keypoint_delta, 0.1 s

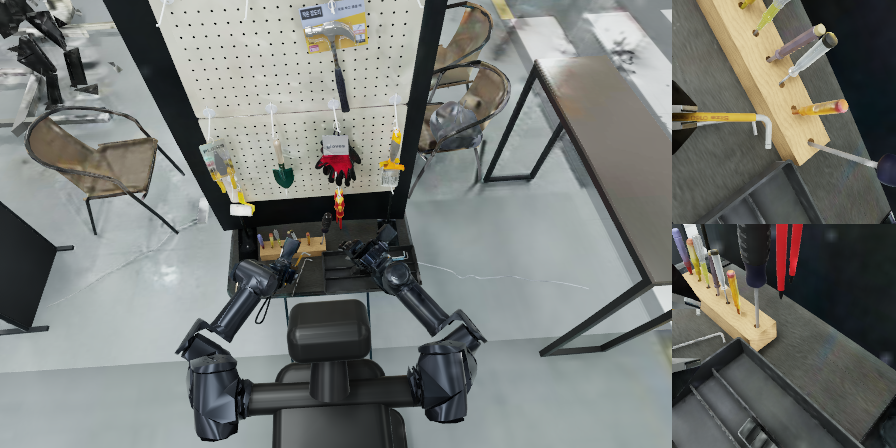R 1 1243 693, -42 76 50, 58 65 -50, 38. L -197 1341 677, 16 82 54, 91 9 -41, 7. Camera 1448, -2 84 55, 100 3 0

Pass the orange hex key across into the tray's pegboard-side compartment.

R478488492483490497492499502 L524479490502495506515495504
